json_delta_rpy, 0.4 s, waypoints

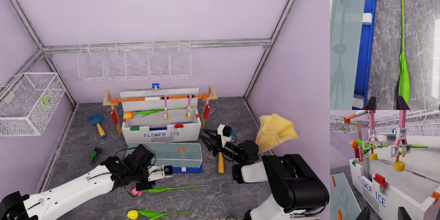R 344 -177 187, 62 78 9, 78 -62 0, 35. L 196 47 106, 19 -43 -88, -98 -4 -19, 26. Camera -62 11 809, 67 -3 -74, -5 -100 -1

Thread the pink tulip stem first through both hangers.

{"right": {"position": {"x": -0.1, "y": 0.2, "z": 0.2}, "grip": 0.39}, "left": {"position": {"x": -16.4, "y": -11.2, "z": -19.6}, "rotation": {"roll": 1.4, "pitch": 10.3, "yaw": 0.9}}}
